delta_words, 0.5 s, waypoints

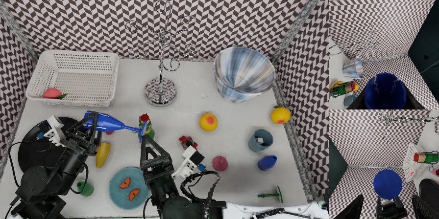R -24 526 191, -36 1 93, 1 100 0, 80. L -159 521 262, 42 -24 87, -2 -97 -26, 47. Camera 851, 3 87 49, 100 -3 0

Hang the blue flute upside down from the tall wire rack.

R left 7 down 2 away 23 cw 4 tipleft 3 close 1 L close 44
